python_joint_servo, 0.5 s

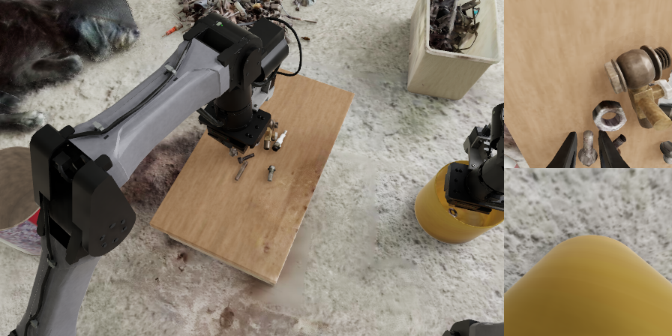R joints -15 90 54 -47 0 0, 274 -378 57, 11 -3 -99, -26 -97 0, 10. L joints -39 133 131 -86 1 -9, 356 28 129, 2 -1 -100, -49 -87 0, 23. Camera 2 -3 723, 46 1 -89, 0 -100 -1
right.servo_j([-0.261, 1.565, 0.950, -0.824, 0.007, 0.001])
right.gripper.move(0.010)
left.servo_j([-0.672, 2.321, 2.291, -1.509, 0.010, -0.162])
left.gripper.move(0.023)

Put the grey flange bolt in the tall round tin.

right.servo_j([-0.259, 1.592, 0.951, -0.824, 0.007, 0.003])
right.gripper.move(0.005)
left.servo_j([-0.672, 2.322, 2.294, -1.511, 0.010, -0.162])
left.gripper.move(0.017)
